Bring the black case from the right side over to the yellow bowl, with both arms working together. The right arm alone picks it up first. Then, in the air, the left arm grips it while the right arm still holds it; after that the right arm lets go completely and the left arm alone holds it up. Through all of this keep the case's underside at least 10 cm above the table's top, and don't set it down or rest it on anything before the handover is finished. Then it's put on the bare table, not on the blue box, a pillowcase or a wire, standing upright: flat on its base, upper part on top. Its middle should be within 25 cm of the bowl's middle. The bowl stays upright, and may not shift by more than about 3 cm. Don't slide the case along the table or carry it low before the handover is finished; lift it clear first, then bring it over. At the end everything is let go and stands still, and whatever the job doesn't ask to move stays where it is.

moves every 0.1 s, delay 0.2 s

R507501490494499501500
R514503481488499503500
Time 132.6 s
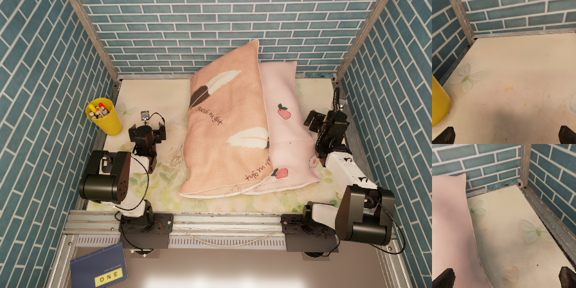C560 R600689388530539587593508464096 L419709393474534590596519521096

R524504467479498505500
R528501460473496506500
R527505454469494508500
R523516449464492509500
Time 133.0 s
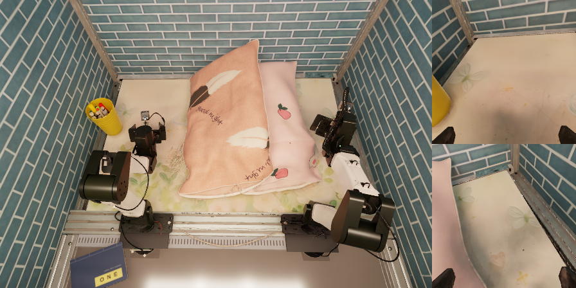C560 R607691382532551580591507460096 L419709393474534590596519521096

R518527445461490511500
R516533444460489512500
R511530450465489512500
R506524456470490511500
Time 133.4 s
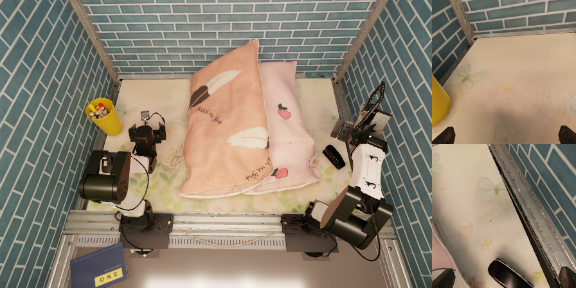C560 R622693366526578557591501458096 L419709393474534590596519521096

R498513472481491507500
R493505484489492505500
R491499492495494503500
R494496497498496502500
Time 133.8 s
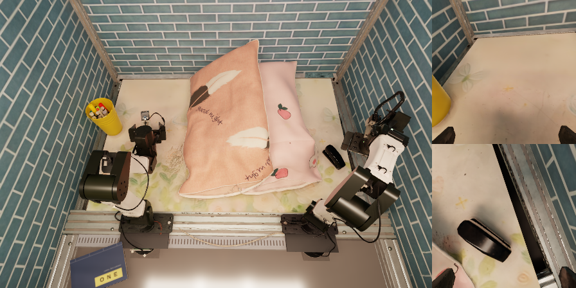C560 R625700356516591538593500462096 L419709393474534590596519521096

R496495500499497501500
R497495501
R498495501
R499498501
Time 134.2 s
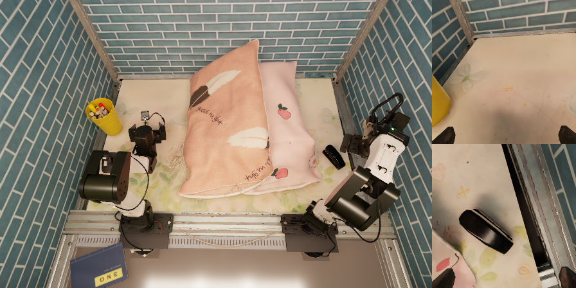C560 R624700355514592536593500464096 L419709393474534590596519521096

R499500500
hold
hold
hold
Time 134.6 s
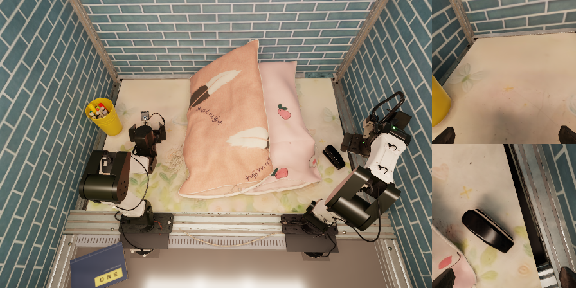C560 R624699355513592536594500466096 L419709393474534590596519521096

hold
R499503500505493498476
R498506499509487496476
R497512498515477494487
R495514498519470491500
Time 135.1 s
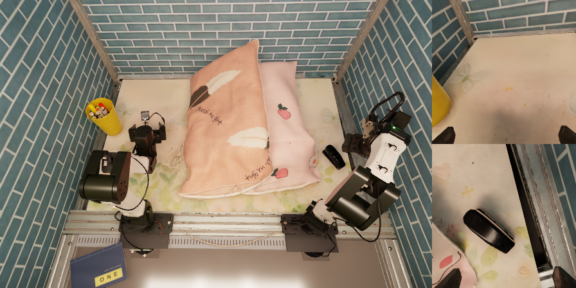C560 R623700355511591539595501470072 L419709393474534590596519521096

R495513503524464489500
R494511507527460487500
R494509509528458486500
R492508509529457486500
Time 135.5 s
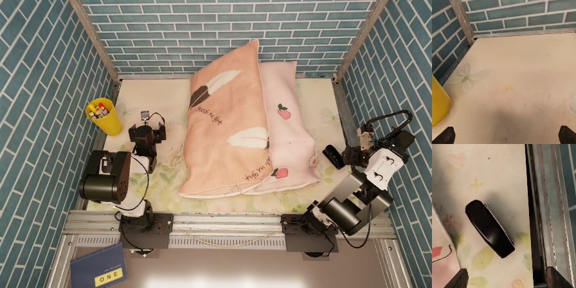C560 R623706352505585553600500492072 L419709393474534590596519521096

R491508509526461487500
R489509507523465489500
R488504506517476492500
R489501504512485495500
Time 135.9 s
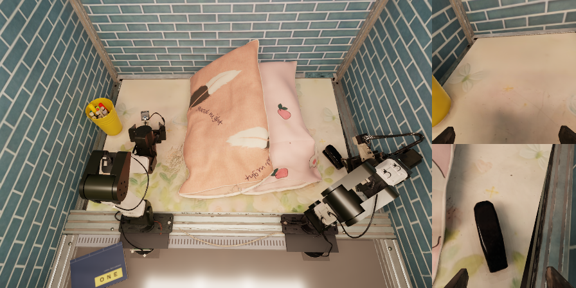C560 R624710353489569572595485529072 L419709393474534590596519521096

R490499502508492498500
R492502500504496500500
R493503499503498502500
R494504498502499502500
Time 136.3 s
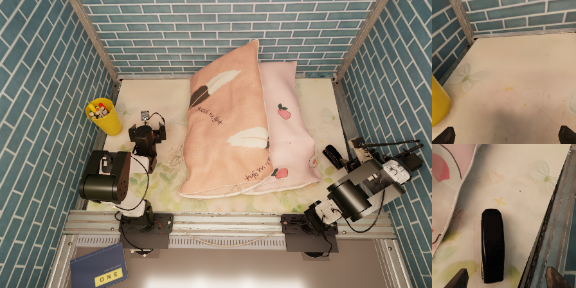C560 R622709354483563576589477539072 L419709393474534590596519521096

R494504498
R495503499
R497501500
hold
